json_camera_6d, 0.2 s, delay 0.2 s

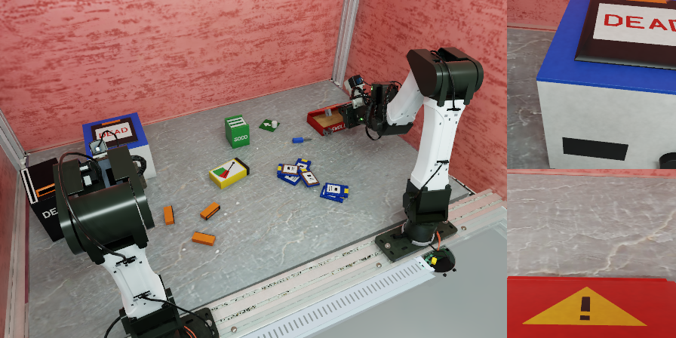R 286 -189 1139, -40 -29 87, 89 -33 31, 12. L -348 14 853, -46 -35 82, 88 -33 35, 94. Camera 701, -1 -74 -67
{"right": {"position": [0.286, -0.189, 1.139], "rotation": [-0.197, -0.900, -0.389, 0.893, -0.328, 0.307], "gripper": 0.012}, "left": {"position": [-0.348, 0.014, 0.853], "rotation": [-0.150, -0.875, -0.461, 0.876, -0.334, 0.348], "gripper": 0.094}}

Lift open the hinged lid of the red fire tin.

{"right": {"position": [0.269, -0.231, 1.137], "rotation": [-0.259, -0.950, -0.175, 0.897, -0.304, 0.321], "gripper": 0.012}, "left": {"position": [-0.348, 0.014, 0.853], "rotation": [-0.150, -0.874, -0.461, 0.876, -0.334, 0.348], "gripper": 0.094}}
